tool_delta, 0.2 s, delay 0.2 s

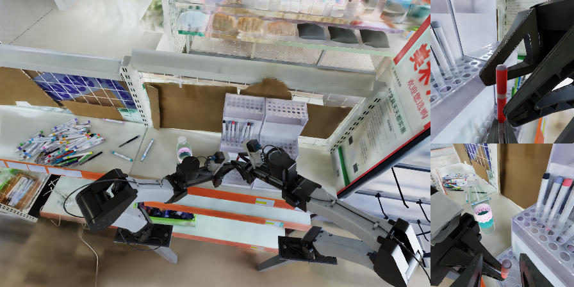R 96 706 389, -72 34 61, 67 9 74, 42. L 84 755 386, 92 13 37, 37 0 -93, 7. Camera 926, 2 84 54, 100 -2 0

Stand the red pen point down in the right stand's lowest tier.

R498500500500499500501 L500500500500500500494
